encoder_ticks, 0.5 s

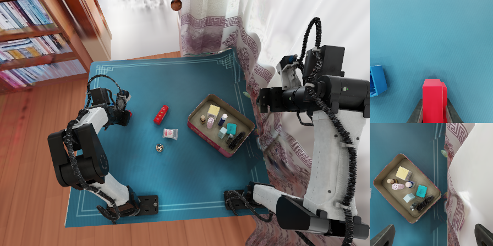R joints -12 77 97 -84 -7 -10, 273 -267 306, 46 3 -89, 1 -100 -3, 94. L joints 13 105 60 -24 14 32, 387 279 23, 39 -16 -90, -37 -93 1, 23. Camera -2 19 816, 39 -1 -92, -6 -100 -1
1911,2924,3155,1090,1967,1932,94,2197,3244,2726,1780,2212,2415,23

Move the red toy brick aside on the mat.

1911,2924,3155,1090,1967,1932,94,2111,3231,2823,1696,2153,2279,12
